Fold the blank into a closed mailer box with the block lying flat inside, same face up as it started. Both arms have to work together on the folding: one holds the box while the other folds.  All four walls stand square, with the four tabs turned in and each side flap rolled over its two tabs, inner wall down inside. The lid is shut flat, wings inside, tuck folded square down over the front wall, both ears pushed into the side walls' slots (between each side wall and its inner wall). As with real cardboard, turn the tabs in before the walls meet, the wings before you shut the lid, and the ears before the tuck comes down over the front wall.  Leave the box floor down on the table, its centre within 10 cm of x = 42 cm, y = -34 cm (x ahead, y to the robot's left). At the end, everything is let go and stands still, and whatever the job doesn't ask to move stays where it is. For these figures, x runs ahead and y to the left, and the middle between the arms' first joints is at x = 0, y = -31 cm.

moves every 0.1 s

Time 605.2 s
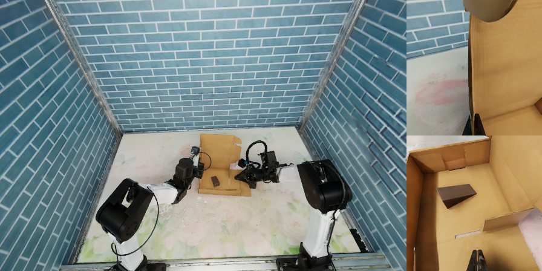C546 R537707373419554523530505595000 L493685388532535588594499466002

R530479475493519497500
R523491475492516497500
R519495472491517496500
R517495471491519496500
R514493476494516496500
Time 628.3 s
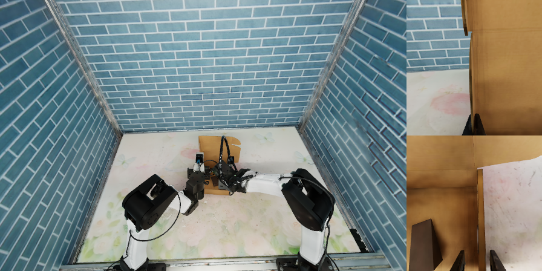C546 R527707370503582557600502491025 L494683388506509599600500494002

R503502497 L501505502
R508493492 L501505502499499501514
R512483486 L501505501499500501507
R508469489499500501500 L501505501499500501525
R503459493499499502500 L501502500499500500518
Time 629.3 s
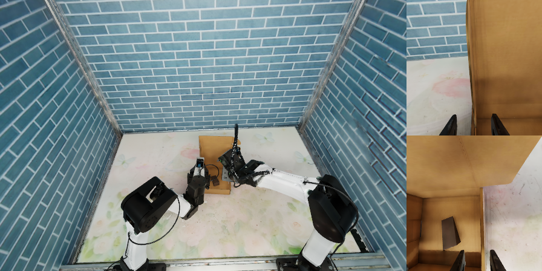C546 R529689370489581557598518492025 L494689382506518598600502494040

R519480498498496526500 L493495469490500499509
R520484499498494527500 L490515471485500500500
R509490499499493520500 L488525479485499502500
R507489500500492521524 L489524480481499503500
R508486502500492523524 L492514480479500503500
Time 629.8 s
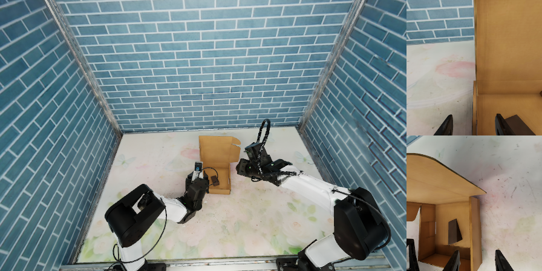C546 R539683371468577555590544491042 L492692374505533594600501494045

R512483503500492526513 L495504481478501501500
R515479508501493528500 L498500484477501501500
R505476508502491529500 L499507485474502502500
R497476507502490530500 L497515485472502504500
R492473510503490530500 L495519485471502504500
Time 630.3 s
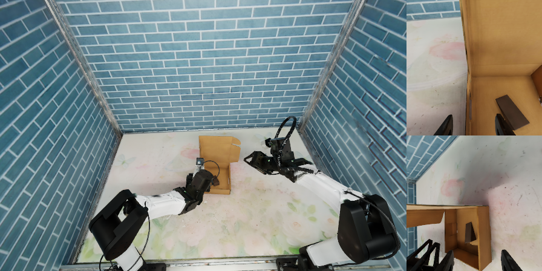C546 R548676376445563555572569492049 L495691370507556582600499492045

R491472513502491530500 L493519486472501504500
R491473518501491530500 L493513493479500503500
R492472522500491531500 L495509499485500503500
R492467527501492531500 L496512500490500503500
R493462529503492531500 L496512500493500502500
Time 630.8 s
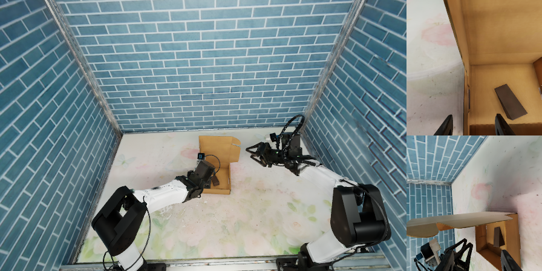C546 R548669385425542552545589493049 L495693370507570571600500491045

R493463529503492531500 L496516499496500501500
R494466529503492531500 L496518499497499501500
R492472527503492531500 L496520500
R490475526503493530500 L495522500
R485480523504493528500 L494521498
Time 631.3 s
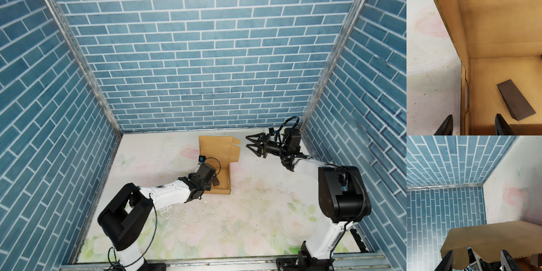C546 R547665396414516549514599492049 L495698370506572569600501491045

R483484520505494525500 L493518497
R480491516506495518500 L494512498
R478496511507495511500 L495507499
R478497507507496506500 L496505500
R480495506506498504500 L495504500
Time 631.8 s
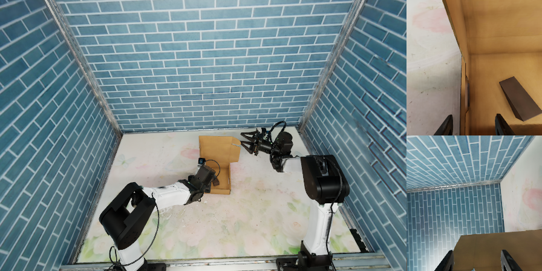C546 R541666404411497546494600494049 L495701370506572569600500491045

R483496505504499502500 L494505499
R484498506503499502500 L494506499
R486500506 L495505499
R489503505 L497502500
R490504503
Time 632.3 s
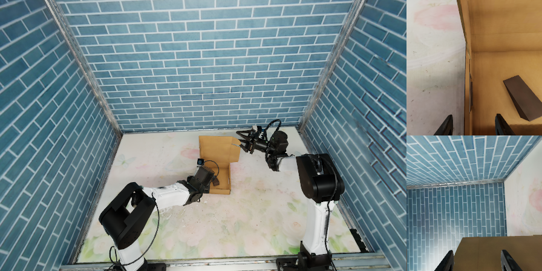C546 R536664405411495545493600496049 L493702369505573569600501492045

R489503501
R488503501
R489503501
R492503501
R496503502
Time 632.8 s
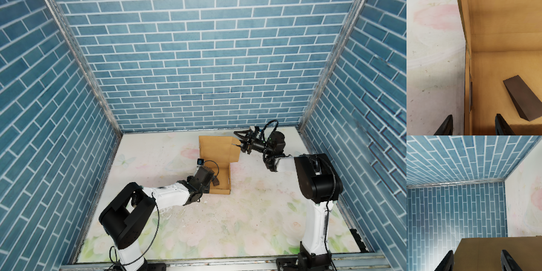C546 R533664404411495545492600496049 L493702369505573568600500492045

R497503502
R497503502
R497503502
R497503501
R497502500
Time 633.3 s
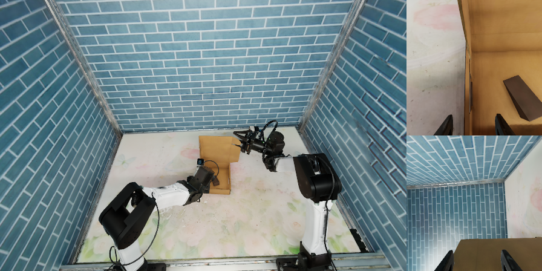C546 R532665405411495545492600496049 L493702369505573568600500492045

hold
hold
hold
hold
hold
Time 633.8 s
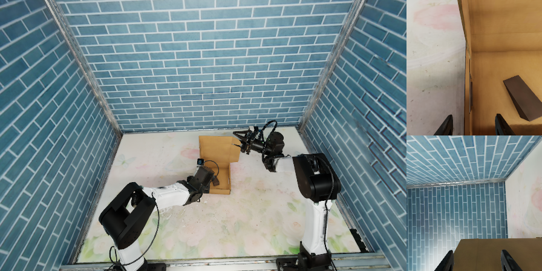C546 R532665405411494545492600497049 L493702369505573568600500492045

hold
L497500499500499500482
L494499498500498500482
L493498498500498500469
L495495499501498499479
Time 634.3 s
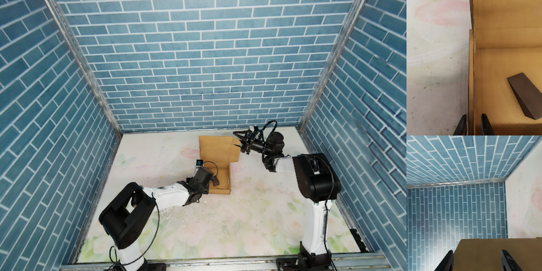C546 R532665405411494545492600497049 L492704369504574568600501493011

L497492500501499499491
L498492500
R499498497502501499500 L498492500
R498495493505502499500 L498492500
R501495490504510499500 L498492500
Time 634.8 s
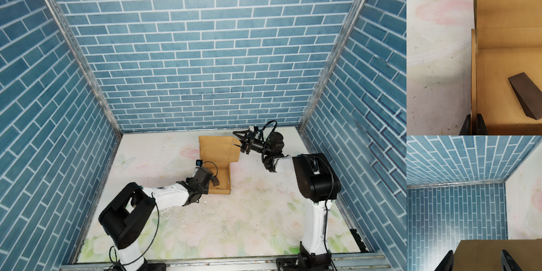C546 R532665405411494546492600498049 L492704369504574568600501493007

R504496487503517499500 L499492500
R506494483502523500500 L500493501
R508484483505526500500 L501494502
R509481486506528500500 L501496502
R511482490506529500500 L502496502
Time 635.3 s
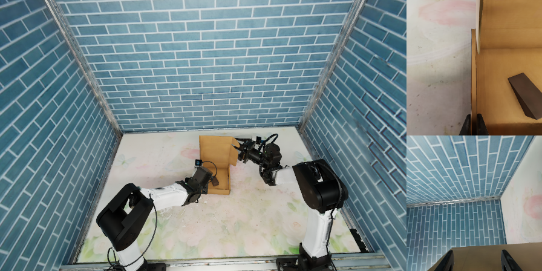C546 R531669399424498565493600495049 L491703368504574567600501493007

R513484493505530500500 L502496502
R515486494505531500500 L502496502
R515487494504531500500 L502497502
R516487494504531500500 L502497502
R516488494503532500500 L502497502
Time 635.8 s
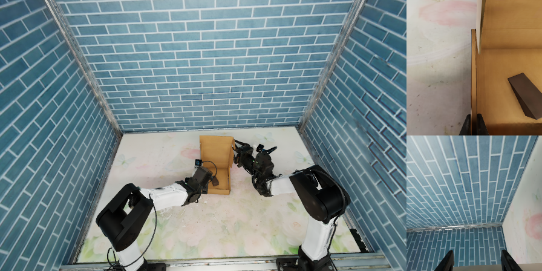C546 R531669396449498586493600498049 L491703368504574567600500493007

R516488493502532500500 L502498502
R508488491502525500500 L502498502
R500487489502517500500 L502498502
R500487492503510500500 L502498502
R502486495503506500500 L502498502
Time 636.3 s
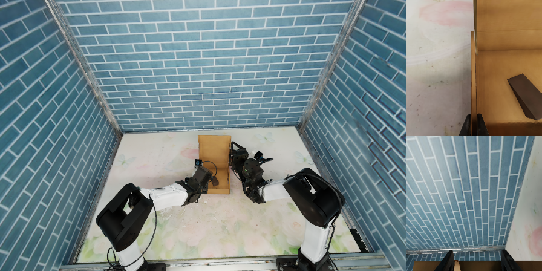C546 R530669394474498597493600500049 L491702368504574568600500494007

R504486498503504499500 L502498502
R503486498503502499500 L501498501
R507486496
R511486493
R513481492507497494500 L500500500500500500519
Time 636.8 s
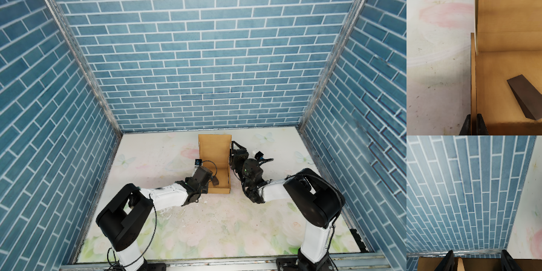C546 R530668394477497597493600501049 L491702369504573568600500494007

R514478490511493487500 L500499500500500500519
R512481492515491482500 L500500500500500501511
R508484493517489480500 L499503498
R501486492518487479500 L496502496
R498491493518486477500 L494500494
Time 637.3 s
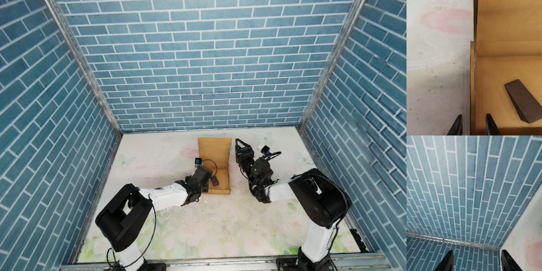C546 R535662393467486593510598518049 L492700370505571570600499494025

R497498493517486476460 L495493494
R497502494517487475460 L495487494497500502500
R497502493517486475470 L496487490497500503500
R497501493517486476490 L498487487498500503500
R497499493517486476500 L498495477498500503525
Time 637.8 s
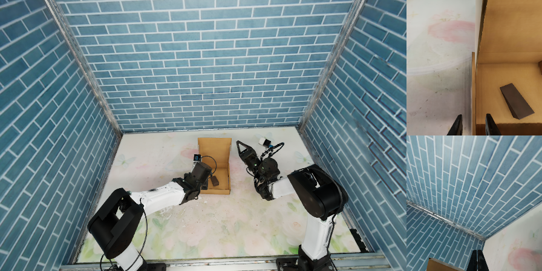C546 R536663394451481585530588537000 L492692369506570572600497495031

R495498493518486476500 L501502470497500503525
R494497494519486476500 L502508467497500503513
R495496495519486477500 L500515465496499504500
R496496496519486477500 L500520466496499505500
R496497496518486477500 L502521467497498505500
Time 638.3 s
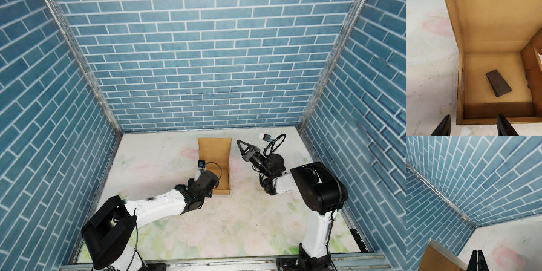C546 R537662395435479573544568559000 L497690359508568573600496492049

R496499496518486476500 L505522469498498504500
R496503496516486476500 L506524471498497504500
R497508496515487476500 L506528477498497505500
R497510497514487476500 L506533482498497506500
R497511497513487476500 L505540488497497506500
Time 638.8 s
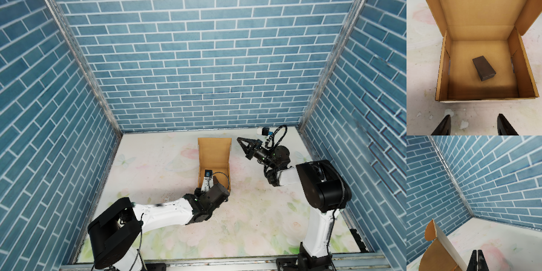C546 R536659396420482558548540578000 L504694350508567574600496492049

R498511498513487476500 L507540492498498505500
R498512498512488476500 L506538499499498504500
R499511497512488476500 L506537504500498503500
R499510496513488477500 L500533504500499503500
R500506495513487477500 L494529503500499503500
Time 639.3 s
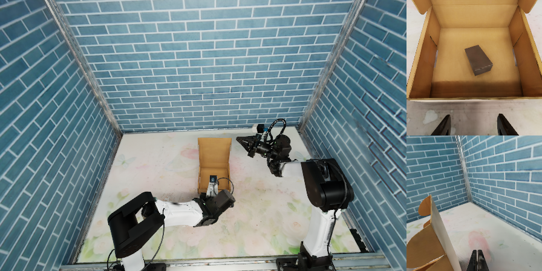C546 R536661398411496545544512589000 L508704351507567574600497494049

R500503493514487477500 L492522501499499503500
R500501492514487477500 L491520498499500505500
R500498489514487478500 L489520498498500506500
R501496488514487478500 L488521497497500507500
R502496486514487479500 L487522496497500507500
